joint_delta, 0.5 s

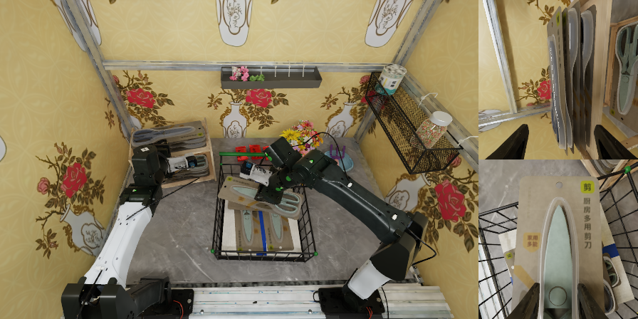R joints 44 94 98 -65 -12 -24, 266 -11 241, 19 47 -87, 94 -35 1, 38. L joints -2 67 57 -9 -3 88, 398 303 299, 94 3 -33, -33 -2 -94, 68. Camera -127 57 884, 64 0 -77, -1 -100 0

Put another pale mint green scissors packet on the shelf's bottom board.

R541571645456605704462 L478447424527550518501
